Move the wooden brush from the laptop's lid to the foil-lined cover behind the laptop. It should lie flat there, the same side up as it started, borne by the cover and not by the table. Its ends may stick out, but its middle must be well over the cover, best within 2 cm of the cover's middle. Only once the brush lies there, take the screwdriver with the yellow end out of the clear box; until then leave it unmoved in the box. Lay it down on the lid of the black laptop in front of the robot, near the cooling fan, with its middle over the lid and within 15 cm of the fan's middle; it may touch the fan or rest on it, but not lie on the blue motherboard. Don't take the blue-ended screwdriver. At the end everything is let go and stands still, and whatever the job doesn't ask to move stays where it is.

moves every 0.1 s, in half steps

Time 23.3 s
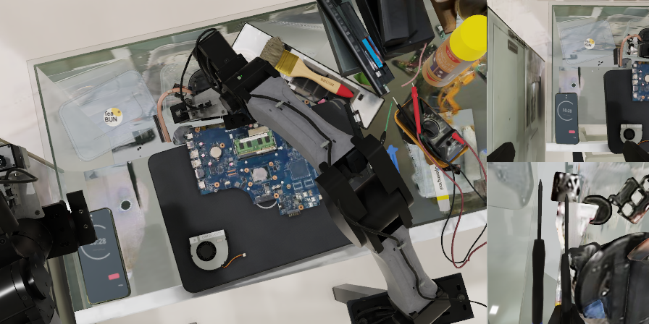C580 R492782330485597516471480593008 L434710273489587548597499524092

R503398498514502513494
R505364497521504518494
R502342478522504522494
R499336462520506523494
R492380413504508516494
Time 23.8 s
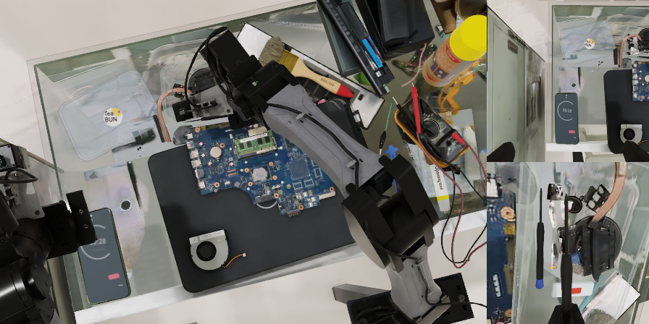C580 R493766328478595524474470592008 L434710273489587548597499524092

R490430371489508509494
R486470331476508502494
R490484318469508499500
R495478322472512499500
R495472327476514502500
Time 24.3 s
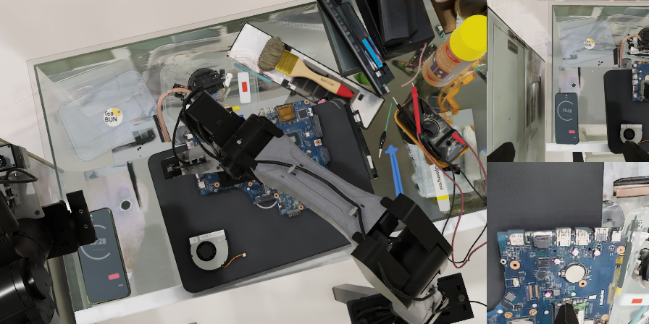C580 R490767299483598512474484595000 L434710273489587548597499524092

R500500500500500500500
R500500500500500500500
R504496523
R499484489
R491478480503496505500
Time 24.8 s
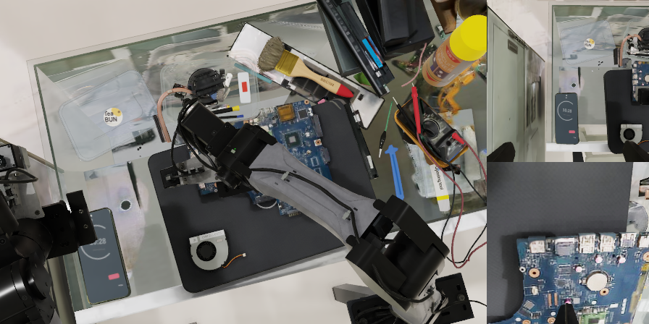C580 R490770297485598510475486596000 L434710273489587548597499524092

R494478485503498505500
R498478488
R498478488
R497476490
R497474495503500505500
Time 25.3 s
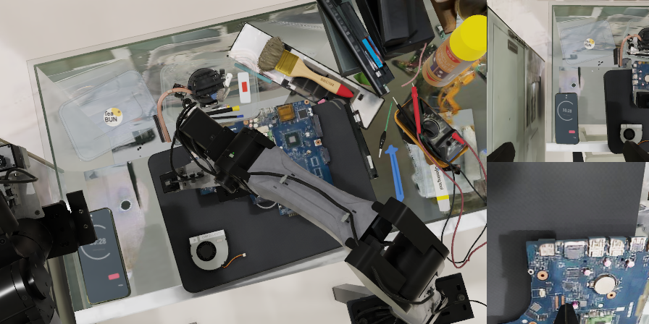C580 R490770296485598510473487595000 L434710273489587548597499524092

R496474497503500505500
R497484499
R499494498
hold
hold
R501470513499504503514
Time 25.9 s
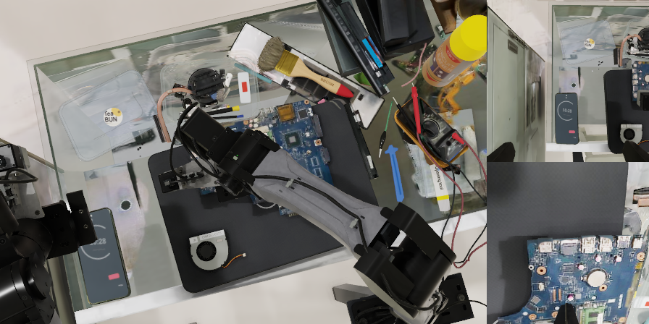C580 R489767296483598511474484595002 L434710273489587548597499524092

R502438529499506507507
R502424565501508511506
R504424598502510515500
R512456619501508513506
R513496621496504509505
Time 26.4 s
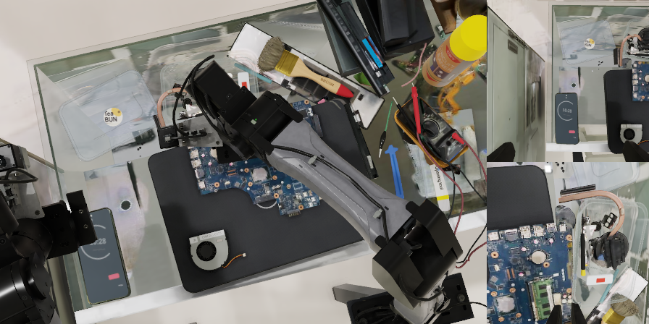C580 R489751313473594520485476596011 L434710273489587548597499524092

R507542595491498500500
R501562571489494497500
R496550534489492497500
R494530517493492499500
R494518506494492501500
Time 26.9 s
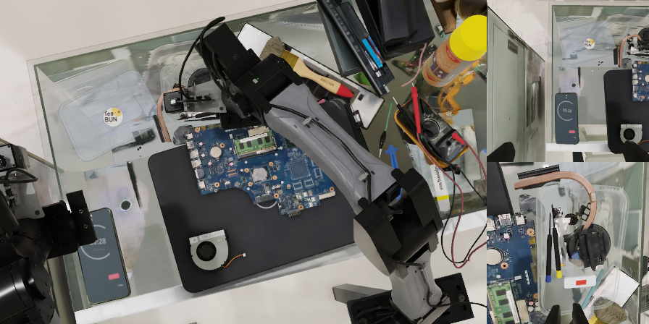C580 R490756324474595518486478597012 L434710273489587548597499524092

R494516506496492500500
R496516505496494500500
R497516506496494500500
R498518505495496498500
R500516504
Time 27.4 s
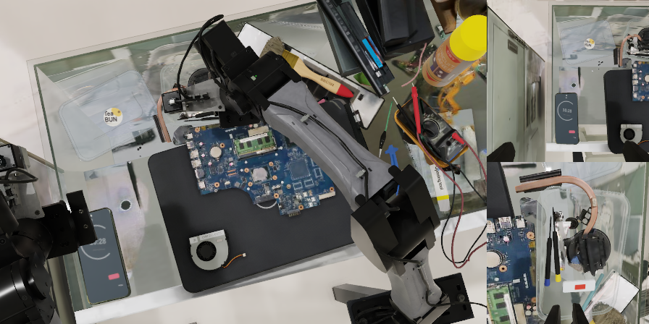C580 R489757324473595516483479596012 L434710273489587548597499524092

R503512501
R502504499
hold
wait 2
R506512506495500496500
R511526512493500492500
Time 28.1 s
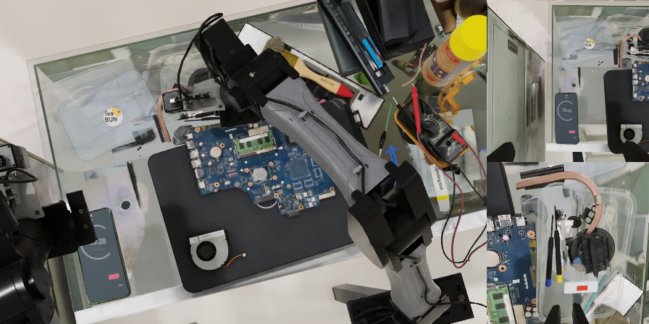C580 R489759325474596514483481597012 L434710273489587548597499524092

R511546512489500488500
R515562506485498485500
R509566500485498485500
R506560494486496487500
R505544493490498490500
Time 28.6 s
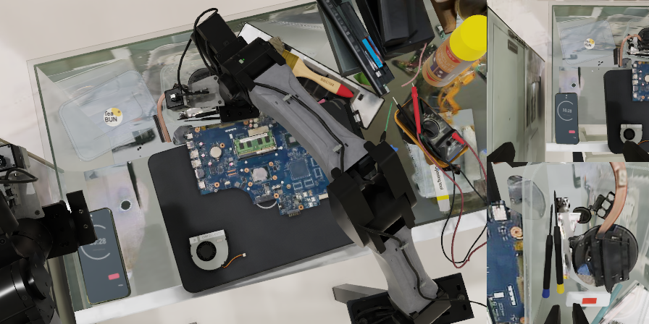C580 R491770327481598506481491598012 L434710273489587548597499524092

R503534494492498493500
R503528494494498494500
R503526496494498494500
R503524496494498494500
R502522495495498496500
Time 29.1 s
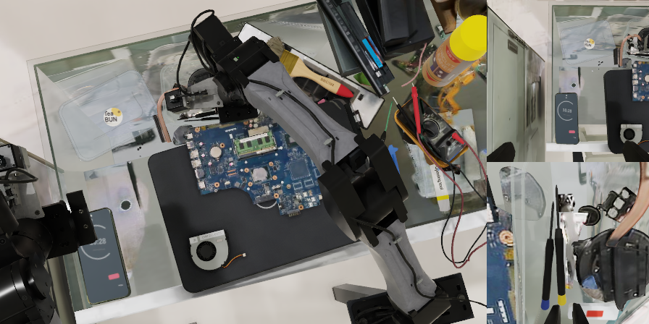C580 R491774327484599503480494598012 L434710273489587548597499524092

R503522494495500496500
R503524494494500494500
R503528494494500494500
R503524494494500494500
R504516491495500496500
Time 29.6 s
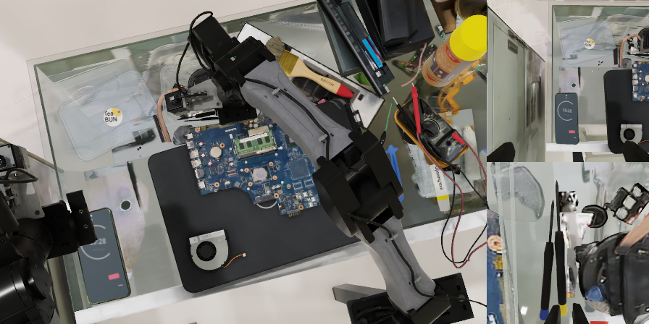C580 R491778327485599501480496598012 L434710273489587548597499524092

R503508494
R503506494
R503506494
R503506494
R503506494
R503506494
R502506495
R500504496
R501504497
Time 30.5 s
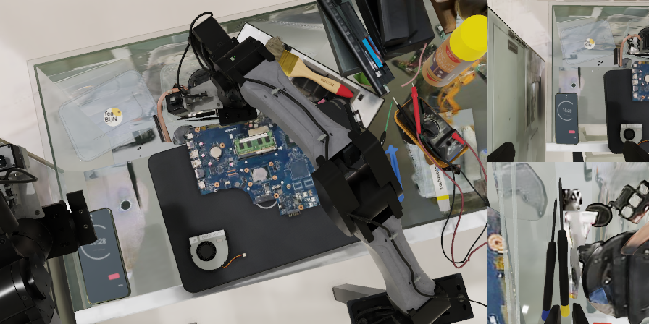C580 R491778326486599500480497598012 L434710273489587548597499524092

hold
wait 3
R499508498499498498500
R497514499496498497500
R497518499
R496516500
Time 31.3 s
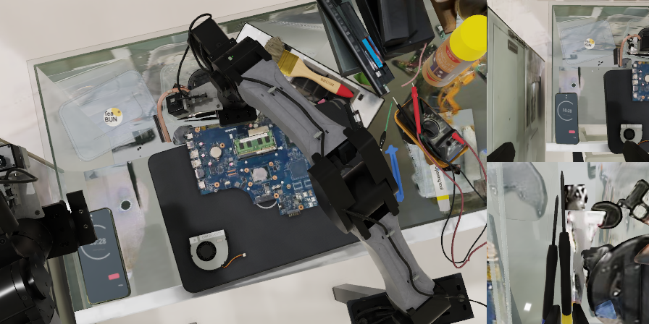C580 R491781326488599498480500598012 L434710273489587548597499524092

R494508501
R492506502
R492506502
R492506502
R492506502
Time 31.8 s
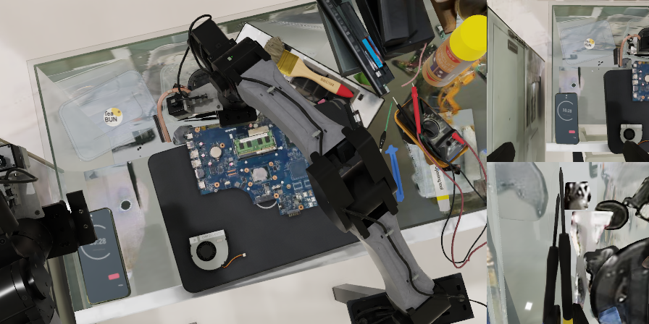C580 R491782326488599497480500598012 L434710273489587548597499524092

R492506502
R492506502
R492506502
R492506502
R492506502
R492504502
R494504501
R497504502
R498504501
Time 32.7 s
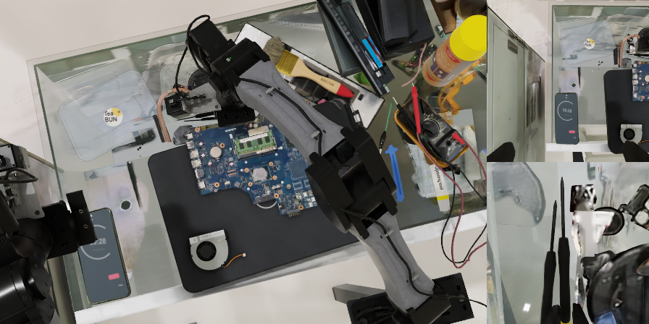C580 R490782326487599498479499598012 L434710273489587548597499524092

R500504500
R500504500
R502504499
R502504499
R502504499
R502504499
R502504499
R502504499
R501504497
R501504497499500498488
R502504499499500498488
R503504496499500498493
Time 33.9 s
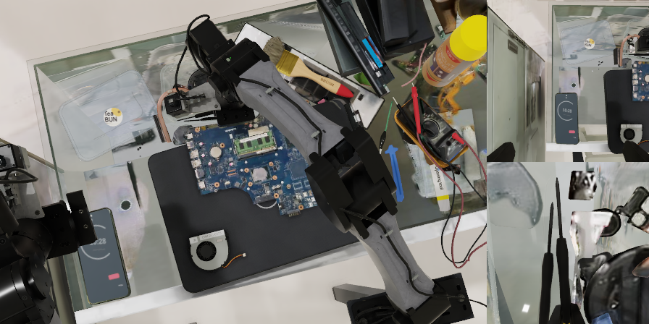C580 R490782327487599499479498598008 L434710273489587548597499524092

R503504496499500498493
R503504496499500498493
R503504496
R503504496
R503504496
R503502496
R503502496
R503502496
R503502496
R503502496
R503502496
R503502496
R503504496
R503502496
R503502496
R502492499500500500494
R500480500503500501494
R500462500505500504494
R501444502508502507494
R501424502512502509494
R501404502514502513494
R500374504519504514494
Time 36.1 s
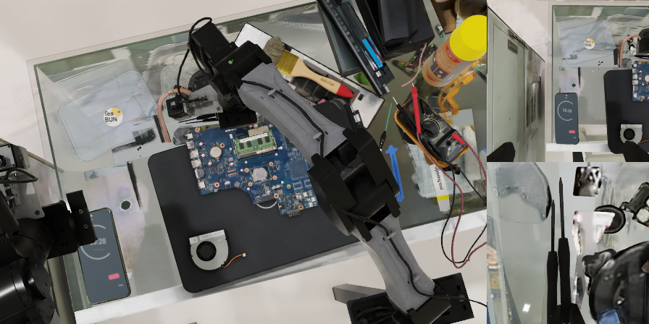C580 R491782325487599499479499598008 L434710273489587548597499524092

R496346509525504520494
R492328514530506525494
R494324515530506525494
R495358512525506520494
R498394508518506515494
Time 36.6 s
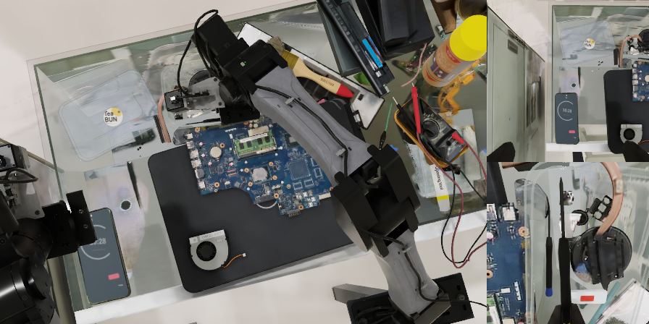C580 R490767326480598507480488597008 L434710273489587548597499524092

R501418506513506511494
R501424506512504509494
R499422507513504511494
R499422507513504511494
R499424507512504509494
R501432506512504509494
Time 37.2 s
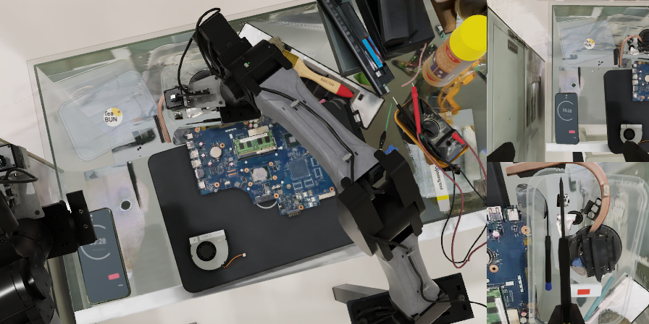C580 R491762326478597510482486597008 L434710273489587548597499524092

R499450507508502507494
R499470507505502504494
R499490507
hold
R501504502
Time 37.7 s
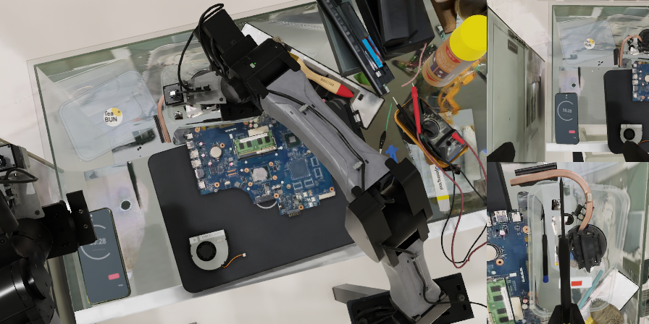C580 R490756326475596513483483597008 L434710273489587548597499524092

R499504503
R499504503
R498504501
R498504501
R498506501
R498504501
R500506500
R500506500
R499508473
R498508444496498497494
R500510406494498497494
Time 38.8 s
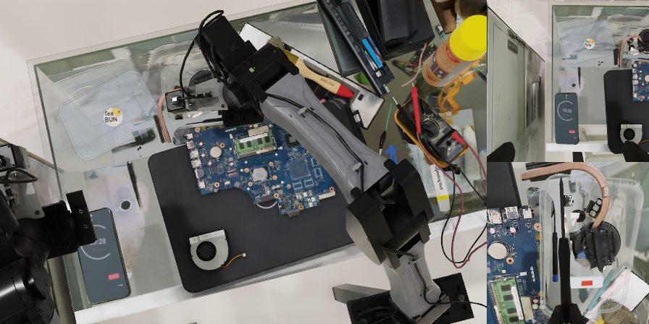C580 R492759321478597509483488598008 L434710273489587548597499524092

R493494385
R488484381507500508494
R489482385509502511494
R488488392510506513494
R487496395509506511494
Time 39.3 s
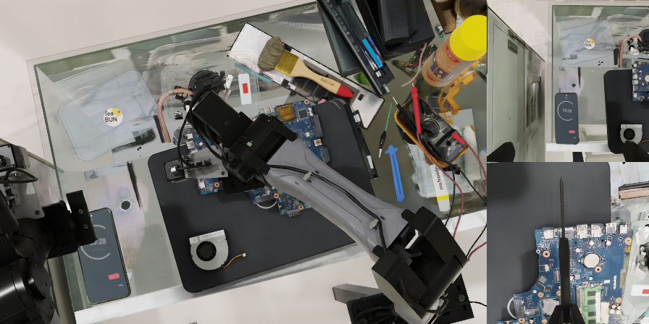C580 R492759294478598505479491597008 L434710273489587548597499524092

R489512406504504507494
R489526415498504501494
R492544449497504495494
R496558472494504490494
R499568494495504487494
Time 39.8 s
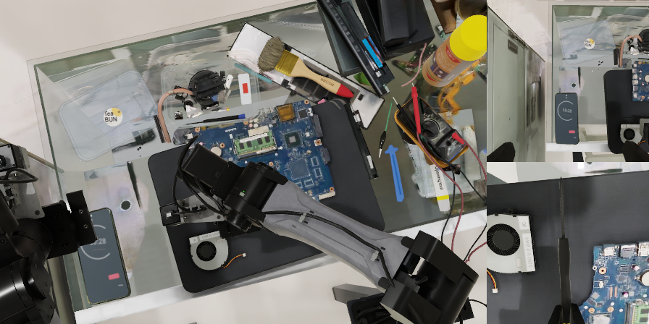C580 R490763279481598501479495598008 L434710273489587548597499524092

R501586502492502482494
R502576503495500482494
R500556504499498489494
R497534506502498495494
R494526506
